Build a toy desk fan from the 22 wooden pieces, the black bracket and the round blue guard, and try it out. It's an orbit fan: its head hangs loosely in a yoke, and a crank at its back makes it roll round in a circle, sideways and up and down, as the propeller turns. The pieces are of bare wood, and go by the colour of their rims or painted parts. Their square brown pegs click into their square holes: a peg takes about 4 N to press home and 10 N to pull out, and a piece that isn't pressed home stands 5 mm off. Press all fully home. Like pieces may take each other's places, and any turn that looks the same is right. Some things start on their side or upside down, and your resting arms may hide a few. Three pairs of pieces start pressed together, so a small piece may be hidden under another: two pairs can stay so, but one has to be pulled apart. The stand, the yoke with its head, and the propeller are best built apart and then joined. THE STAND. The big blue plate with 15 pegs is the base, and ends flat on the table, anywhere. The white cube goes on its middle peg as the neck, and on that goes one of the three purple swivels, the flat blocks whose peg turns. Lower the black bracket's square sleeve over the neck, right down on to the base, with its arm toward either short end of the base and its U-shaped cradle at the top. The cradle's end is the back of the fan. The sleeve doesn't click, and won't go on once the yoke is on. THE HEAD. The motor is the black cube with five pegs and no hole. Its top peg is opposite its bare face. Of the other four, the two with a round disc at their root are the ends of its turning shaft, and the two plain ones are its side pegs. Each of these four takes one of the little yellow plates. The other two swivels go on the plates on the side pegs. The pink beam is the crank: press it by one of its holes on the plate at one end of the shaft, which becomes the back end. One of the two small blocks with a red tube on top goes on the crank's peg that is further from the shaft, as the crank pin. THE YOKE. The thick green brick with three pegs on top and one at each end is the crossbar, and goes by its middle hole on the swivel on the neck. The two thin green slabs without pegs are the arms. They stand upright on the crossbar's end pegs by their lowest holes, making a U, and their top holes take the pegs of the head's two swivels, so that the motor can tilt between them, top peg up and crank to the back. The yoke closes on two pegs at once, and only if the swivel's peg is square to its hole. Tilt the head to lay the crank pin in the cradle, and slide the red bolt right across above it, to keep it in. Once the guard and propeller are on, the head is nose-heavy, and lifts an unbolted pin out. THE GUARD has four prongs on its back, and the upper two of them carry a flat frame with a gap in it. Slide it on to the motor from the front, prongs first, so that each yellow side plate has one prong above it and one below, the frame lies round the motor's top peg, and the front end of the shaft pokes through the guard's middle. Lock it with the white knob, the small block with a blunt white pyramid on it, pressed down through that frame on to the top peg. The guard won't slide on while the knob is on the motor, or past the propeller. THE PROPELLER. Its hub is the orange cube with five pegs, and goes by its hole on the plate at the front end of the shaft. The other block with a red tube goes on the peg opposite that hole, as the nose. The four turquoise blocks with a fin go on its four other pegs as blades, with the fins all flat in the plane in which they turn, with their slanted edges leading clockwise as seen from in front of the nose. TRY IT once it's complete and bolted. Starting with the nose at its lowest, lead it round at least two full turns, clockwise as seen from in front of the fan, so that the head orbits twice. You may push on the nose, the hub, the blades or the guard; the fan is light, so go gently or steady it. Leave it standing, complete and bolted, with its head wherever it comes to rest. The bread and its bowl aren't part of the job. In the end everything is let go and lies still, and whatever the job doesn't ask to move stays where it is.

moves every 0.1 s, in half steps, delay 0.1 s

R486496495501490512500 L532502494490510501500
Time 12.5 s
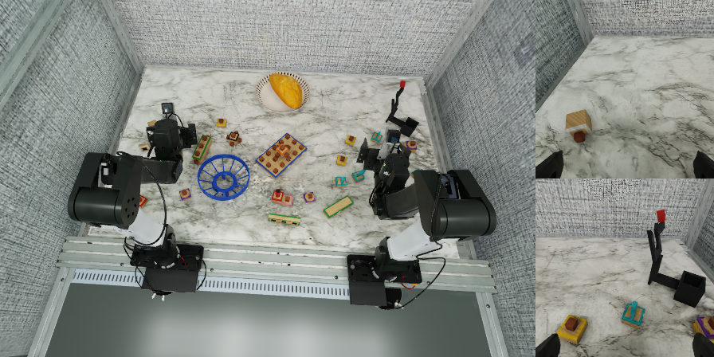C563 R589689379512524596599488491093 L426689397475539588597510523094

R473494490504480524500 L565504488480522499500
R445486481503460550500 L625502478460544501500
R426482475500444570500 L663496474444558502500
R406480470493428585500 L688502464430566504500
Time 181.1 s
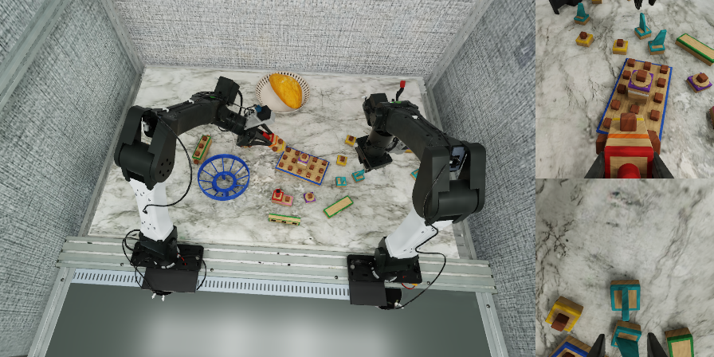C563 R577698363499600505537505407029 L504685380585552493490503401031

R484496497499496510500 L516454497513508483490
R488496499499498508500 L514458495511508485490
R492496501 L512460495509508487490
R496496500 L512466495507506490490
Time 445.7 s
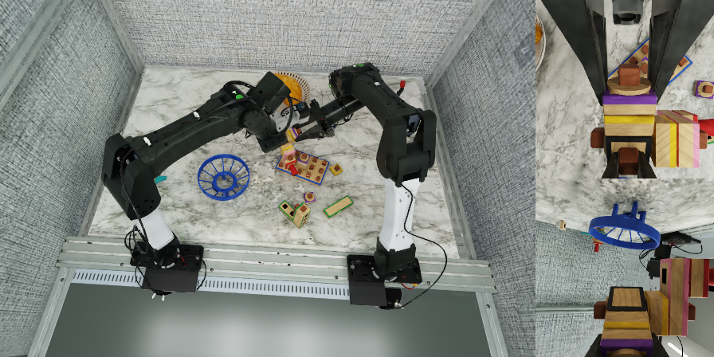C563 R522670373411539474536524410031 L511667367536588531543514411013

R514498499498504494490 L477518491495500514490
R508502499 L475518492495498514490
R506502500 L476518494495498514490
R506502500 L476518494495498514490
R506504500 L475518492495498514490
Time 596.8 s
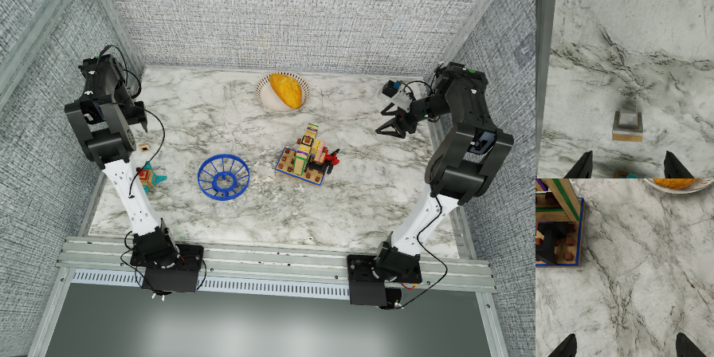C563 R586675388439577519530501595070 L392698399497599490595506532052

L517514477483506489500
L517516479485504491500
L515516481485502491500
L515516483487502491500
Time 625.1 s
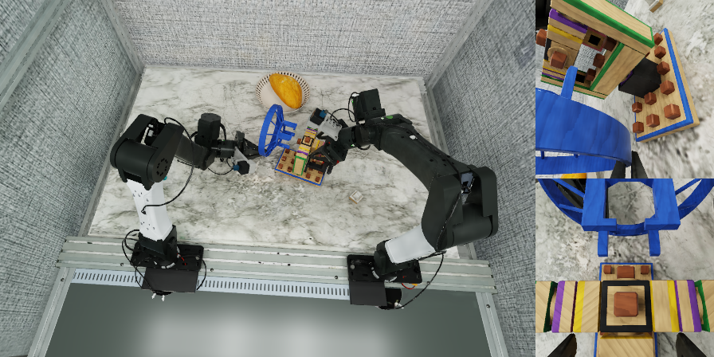C563 R537680371436574519529500596070 L498697373597524510484585450004

L511506491
L507508492
L502508494
L498508496
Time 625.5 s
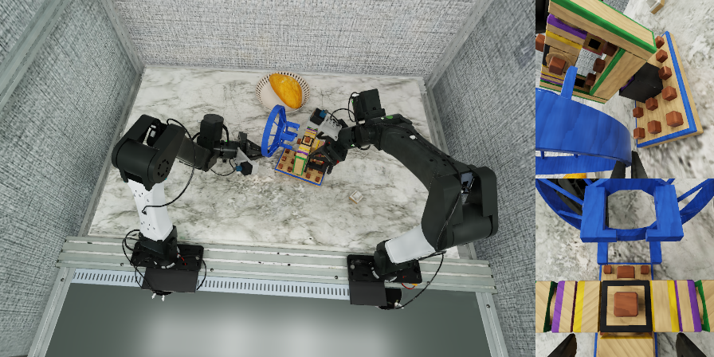C563 R537680371436574519529500596070 L499697372597524510484585450004

L498508496
L498508494
L498508496
L498508496
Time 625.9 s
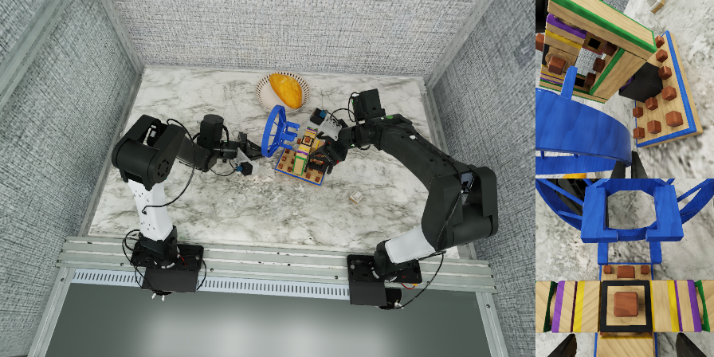C563 R537680371436574519529500596070 L499697372597524511484585450004

L500506498
L500506498
L500506498
L500506498
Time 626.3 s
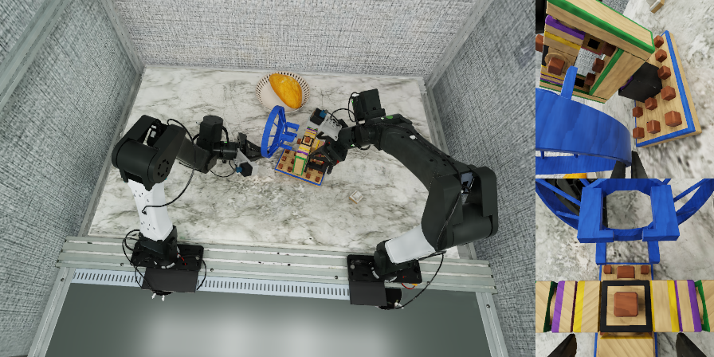C563 R537680371436574519529500596070 L499697372597524511485586451004

L500506498
L500506498
L500506498
L500506500
L500504500
hold
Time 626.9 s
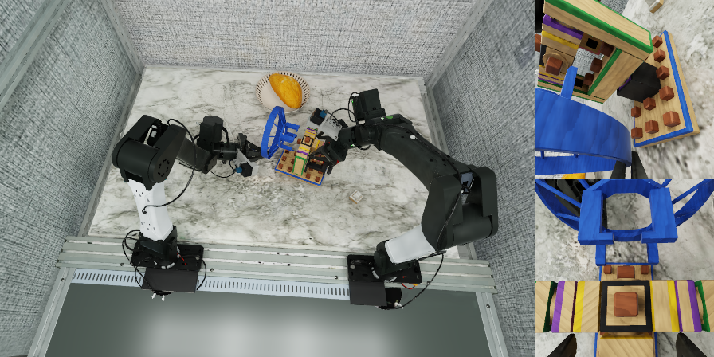C563 R537680371436574519529500596070 L499698372596524511484585450004

hold
hold
L506500500502502504497
L512502497502504506497
L510500497504504506497
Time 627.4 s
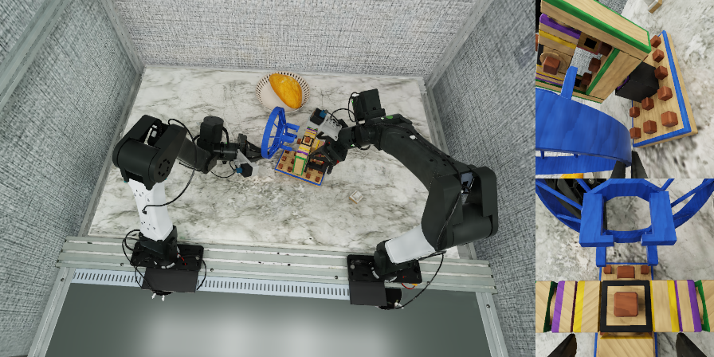C563 R537680371436574519529500596070 L500699371596525510483585449004

L512494501504502504497
L510490505506502502497
L510486507506500500497
L510486507508500499497
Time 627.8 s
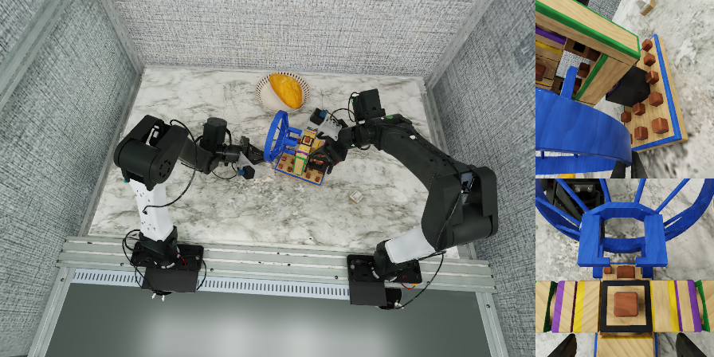C563 R537680371436574519529500596070 L501700370596527509481584449004

L508486507506500500497
L508484507506500500497
L507484510506500498497
L505484510506500498497
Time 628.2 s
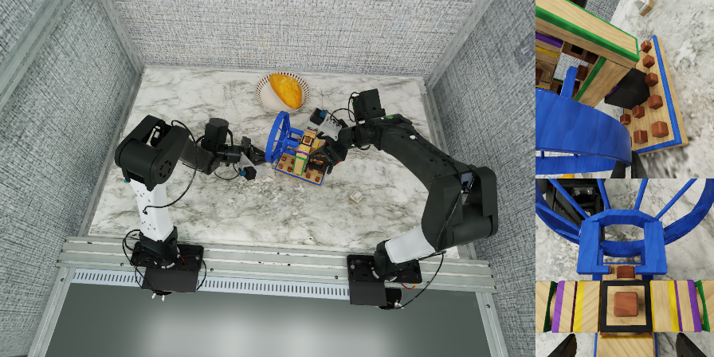C563 R537680371436574519529500596070 L502700369596528509480584449004

L505484510506500498497
L505484510506500498497
L505484510506500498497
L503486508
L502490504
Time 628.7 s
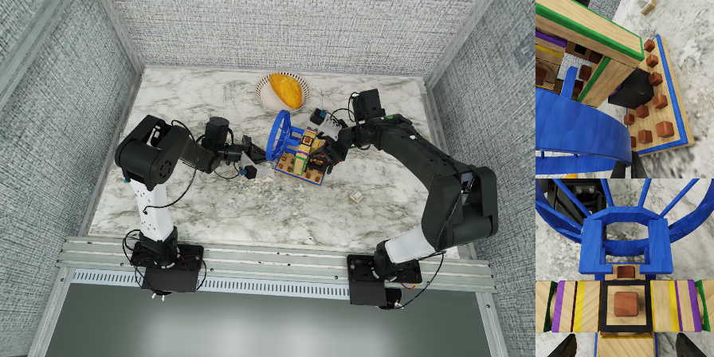C563 R537680371436574519529500596070 L502699370596527509481585451004

L500494502
L500494500
L500494500
L500494500
L500494500
hold
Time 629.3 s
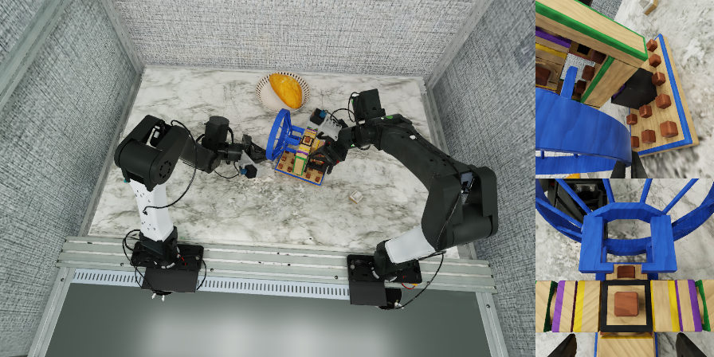C563 R537680371436574519529500596070 L502698370596527509481585451004

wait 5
L500500500
L502500498
hold
L504500498
hold
hold
